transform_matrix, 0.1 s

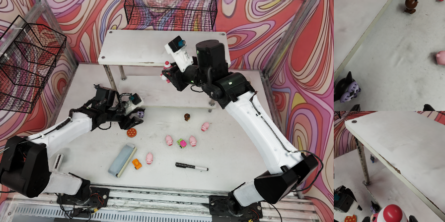R 348 -19 383, 56 72 -40, 79 -61 0, 30. L 314 114 126, 38 -64 -67, -86 -51 0, 54. Camera -122 -44 853, 54 4 -84, 6 -100 0
right matrix: 0.245 0.790 0.563 0.348 0.321 -0.614 0.722 -0.019 0.915 0.004 -0.404 0.383; gripper: 0.030
left matrix: 0.338 -0.860 0.383 0.314 -0.574 -0.511 -0.640 0.114 0.746 -0.004 -0.666 0.126; gripper: 0.054

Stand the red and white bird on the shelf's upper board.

right matrix: 0.337 0.688 0.643 0.399 0.303 -0.726 0.618 -0.040 0.891 -0.013 -0.453 0.410; gripper: 0.000
left matrix: 0.085 -0.995 0.052 0.283 -0.735 -0.098 -0.671 0.055 0.672 0.019 -0.740 0.119; gripper: 0.053
